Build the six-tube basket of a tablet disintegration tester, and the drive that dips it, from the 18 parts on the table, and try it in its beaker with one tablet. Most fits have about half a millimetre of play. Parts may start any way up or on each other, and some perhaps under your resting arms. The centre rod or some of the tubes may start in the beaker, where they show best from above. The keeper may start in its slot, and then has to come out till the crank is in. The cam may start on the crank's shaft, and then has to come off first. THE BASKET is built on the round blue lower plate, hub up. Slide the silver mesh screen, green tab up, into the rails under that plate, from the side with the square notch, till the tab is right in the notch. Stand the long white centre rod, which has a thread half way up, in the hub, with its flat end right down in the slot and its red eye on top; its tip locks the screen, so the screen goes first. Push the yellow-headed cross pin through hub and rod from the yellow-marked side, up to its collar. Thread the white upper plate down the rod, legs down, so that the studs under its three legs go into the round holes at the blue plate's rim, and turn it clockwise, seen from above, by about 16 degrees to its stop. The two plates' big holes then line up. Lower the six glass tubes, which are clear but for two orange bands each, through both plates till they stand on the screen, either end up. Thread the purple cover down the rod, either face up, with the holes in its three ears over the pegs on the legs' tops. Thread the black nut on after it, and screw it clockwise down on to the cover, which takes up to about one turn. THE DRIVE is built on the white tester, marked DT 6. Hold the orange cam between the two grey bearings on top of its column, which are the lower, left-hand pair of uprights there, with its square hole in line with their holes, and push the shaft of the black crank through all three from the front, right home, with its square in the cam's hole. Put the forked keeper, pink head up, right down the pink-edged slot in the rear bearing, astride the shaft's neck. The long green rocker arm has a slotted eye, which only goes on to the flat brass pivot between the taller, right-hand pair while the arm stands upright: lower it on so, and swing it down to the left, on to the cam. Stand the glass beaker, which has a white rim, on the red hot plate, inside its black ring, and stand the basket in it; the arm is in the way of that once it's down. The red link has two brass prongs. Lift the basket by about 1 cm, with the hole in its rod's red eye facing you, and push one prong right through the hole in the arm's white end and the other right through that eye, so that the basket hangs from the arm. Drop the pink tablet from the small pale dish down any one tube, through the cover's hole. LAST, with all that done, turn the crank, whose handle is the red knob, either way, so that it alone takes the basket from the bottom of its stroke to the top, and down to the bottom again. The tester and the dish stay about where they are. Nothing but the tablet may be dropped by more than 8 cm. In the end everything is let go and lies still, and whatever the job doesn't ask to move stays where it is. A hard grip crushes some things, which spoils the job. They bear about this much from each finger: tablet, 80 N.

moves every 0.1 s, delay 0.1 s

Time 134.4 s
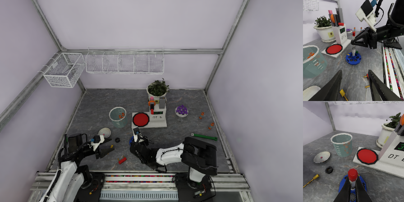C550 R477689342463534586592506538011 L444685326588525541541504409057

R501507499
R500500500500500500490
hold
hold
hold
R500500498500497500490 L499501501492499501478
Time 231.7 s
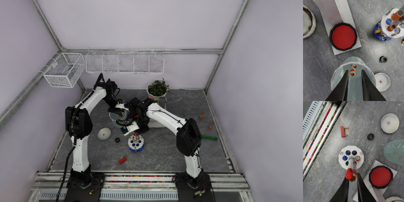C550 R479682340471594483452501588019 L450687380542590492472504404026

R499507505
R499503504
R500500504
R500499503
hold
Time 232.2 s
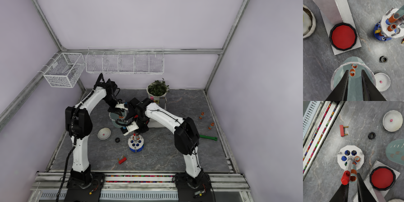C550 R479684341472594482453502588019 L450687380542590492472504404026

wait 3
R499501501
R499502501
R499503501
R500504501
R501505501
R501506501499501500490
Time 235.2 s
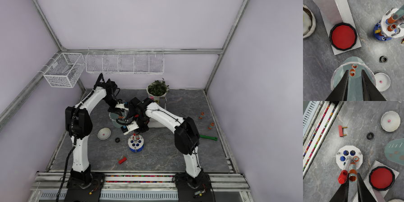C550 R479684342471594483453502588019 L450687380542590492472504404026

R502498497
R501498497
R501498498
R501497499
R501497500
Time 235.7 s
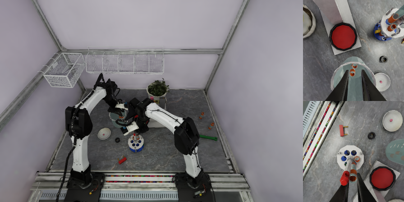C550 R479685341472594483453502588019 L450687380542590492472504404026

R500497500
R500497500
R500497500
R500497500
R500497500
R500497500
R500498500
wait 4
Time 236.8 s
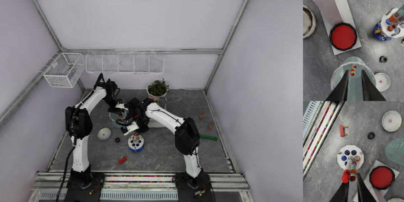C550 R479683341472594483453502588019 L450687380542590492472504404026

hold
R500500501
R501499503
R501499502
R501499502
hold
R500499502
R500499502
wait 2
R501502500
R500502500
R500502500
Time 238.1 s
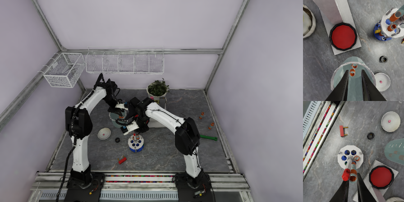C550 R479683341472594483452502588019 L450687380542590492472504404026

R500502501
R500502501
R500502501
R500502500
R500502500
R500502500
R500502500
R500502500
R500502500
R500502500
R500502500
R500502500
R500502500
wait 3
R500502501
R501504501500501500490
R501504501
R501503501
R500502500
hold
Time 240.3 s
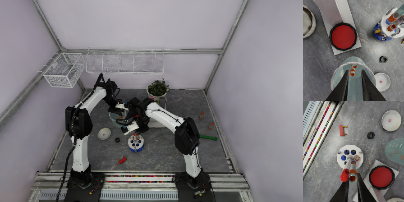C550 R479684342472594483453502588019 L450687380542590492472504404026

hold
hold
hold
hold
hold
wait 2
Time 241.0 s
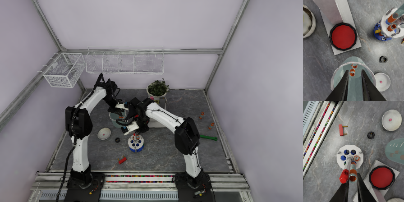C550 R479684342472594483453502588019 L450687380542590492472504404026

R500500499
R500501499
hold
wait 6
R499501498
R498504497
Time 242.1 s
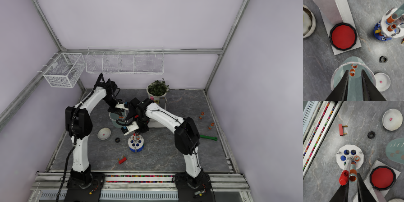C550 R479685342472594483453502588019 L450687380542590492472504404026

R498504497
R499504497
R499504497
R499503497
R499504497
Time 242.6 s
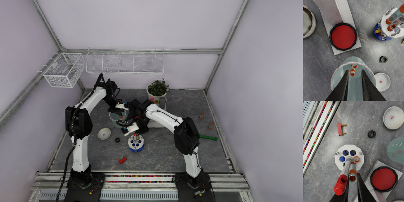C550 R479688342472594483454502589019 L450687380542590492472504404026

R499505498
R499504498
R499504498
R499505498
R499504498
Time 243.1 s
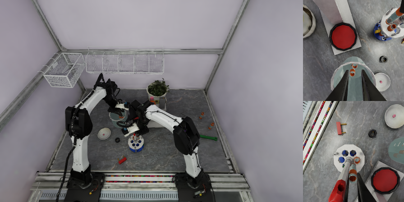C550 R479690342472594483454502589019 L450687380542590492472504404026

R500505498
R500506498
R500505498
R499505499
R499506499
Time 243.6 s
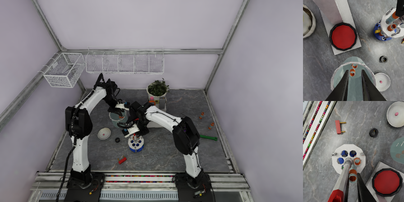C550 R479692342471594484454502589019 L450687380542590492472504404026

R500506499
R500507499
R500508499
R500507499
R500508499
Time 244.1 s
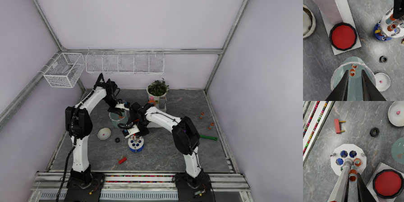C550 R479695342471594484454501589019 L450687380542590492472504404026

R500509500499499500490
R500508500
R500509500
R499511499
R499511499
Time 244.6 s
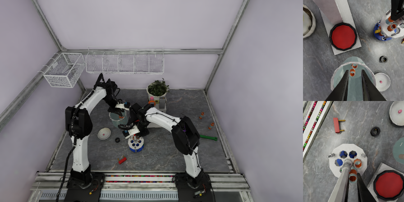C550 R479696342471594484454501589019 L450687380542590492472504404026

R499509499
R499507499
R499506499
R500506499
R500505499
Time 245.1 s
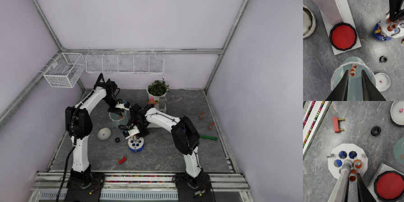C550 R479698342471594484454501589019 L450687380542590492472504404026

R500503499
R500501499
R500501499
hold
hold
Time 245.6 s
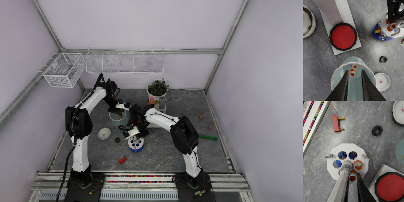C550 R479699342472594483453502588019 L450687380542590492472504404026

hold
hold
R500500499500501501514
R500500499500501501510
R500499499500501500509
R499496502
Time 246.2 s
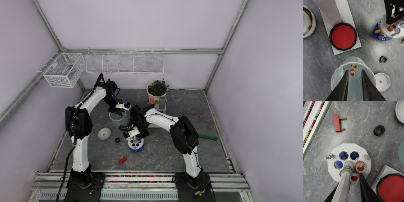C550 R480700341472594482453503588029 L450687380542590492472504404026

R498496503
R499496503
R499496503
R499496503
R499496503
R499496503
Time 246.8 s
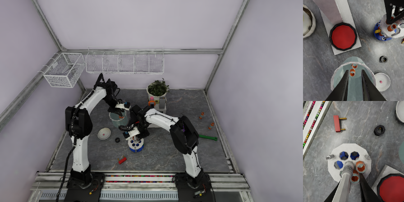C550 R480700341472594482454503589029 L450687380542590492472504404026

R499496503
R500497502
R501498502
hold
hold
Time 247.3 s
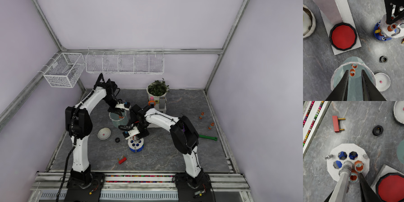C550 R479699342471594483454502589029 L450687380542590492472504404026

hold
hold
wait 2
L500506500
L500513500
L500518500
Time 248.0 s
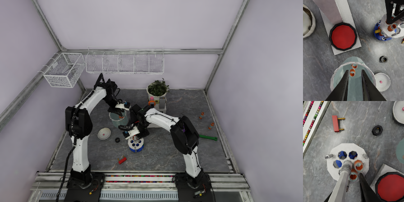C550 R479699342471594483454502589029 L450689380542590491472503404026

L500519501
L501518504
L501517504
L501511504
L501505504
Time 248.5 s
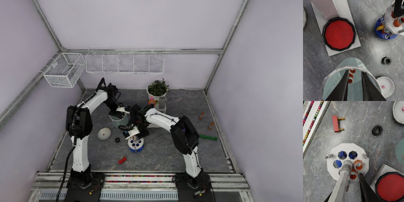C550 R479699342471594483454502589029 L450696379541590490472502404026

L501501505
L501500503
hold
hold
hold
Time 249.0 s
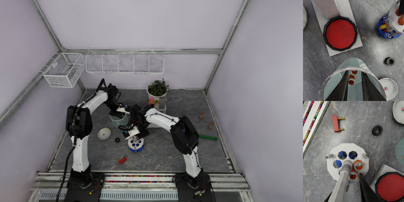C550 R479699342471594483454502589029 L450697380542590492472504404026

hold
hold
hold
L500500500
L500501501
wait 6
L500503501
L500505501
L500507501
L500509500
L500509500
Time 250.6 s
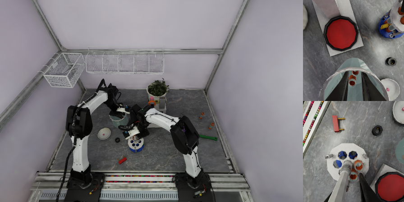C550 R479699342471594483454502589029 L450697381542590492472505404026

L500510500
L500510500
L500511500
L500508500
L500506500
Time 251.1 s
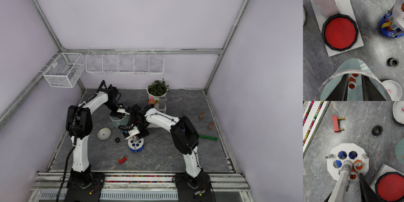C550 R479699342471594483454502589029 L450700381542590492472505404026

L500505500
L500505499
L500505499
L500504499
L500503500
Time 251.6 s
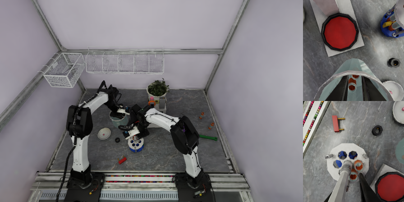C550 R479699342471594483454502589029 L450701381542590492472505404026

hold
hold
hold
hold
L500499500500500500474
L500499500500500500474
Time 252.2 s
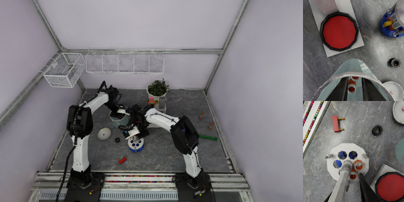C550 R479699342471594483454502589029 L450701380542590492472504404019

L500499500500500500482
L500499500500500500482
L500499500500500500482
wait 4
R502488501 L500492500
R504475502 L499485499
R517471508500507500519 L499479499
R531472515501515500519 L499475499
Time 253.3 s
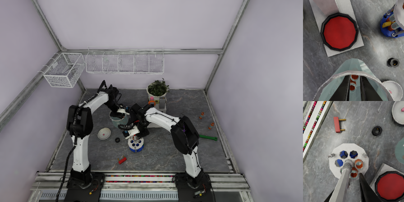C550 R480695342471594484455501589037 L450699381542590492472504404019

R555481523500528498511 L498472498500499500490
R569491527500537496500 L498470498500498500490
R576499531499543495500 L498465497500490500490
R574500535501546496500 L498460497500482500490
R572499538502546497500 L499454497500475499490
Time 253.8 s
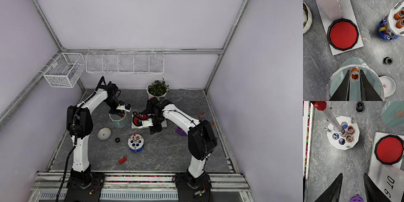C550 R507689351469595497498503600048 L450692381542590492477502403019

R572499538503547497500 L500448498502471499490
R573498539503547498500 L499449498502469499490
R574499538503547498500 L499453498501468499490
R575500538503547499500 L499460491500467500490
R575500537503547499500 L500464483500467500490
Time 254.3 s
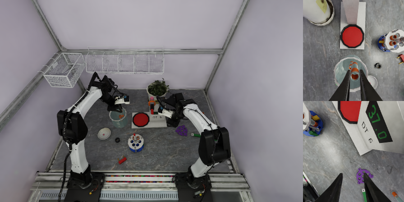C550 R538687364475596516557501582048 L449676381542590508513502401019

R576500537504547499500 L504475458500473502490
R576500538504548500500 L506483440501478503490
R576501540505548500500 L508491428501480503490
R577502543506548500500 L511494429503480502490
R578505545506548500500 L521497436505477501490
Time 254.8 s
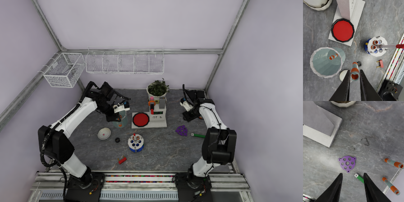C550 R568687374489595530594500534048 L452673353534594511536498407019

R579506544507548500500 L531500442506475499490
R572508540507544500500 L545500458507473496490
R564509536508539500500 L552500472507471494490
R549510530507531499500 L547504492507473492490
R540510526506524499500 L538509502507476492490
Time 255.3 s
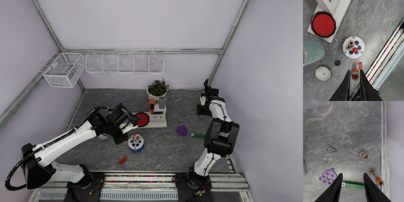C550 R592690384505593535599501483048 L469675327530594518551500414019

R526506520505516498500 L521517512506481494490
R518503516505510498500 L513519514506486495490
R513501513504506498500 L508510513506491495490
R511501511503504497500 L508501512506494495490
R510502510503503497500 L508494511506496495490
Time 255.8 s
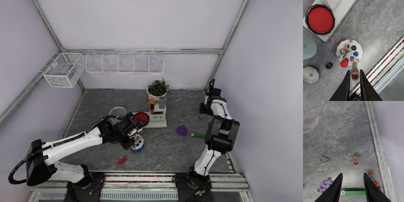C550 R596691387508593537596503472048 L473683328528593523564500423019

R510502510503503497500 L507495509506497496490
R509502509502502498500 L505495508506498496490
R507502506 L505495508505498497490
R504500503 L503496506504499497490
L503495504503499498490
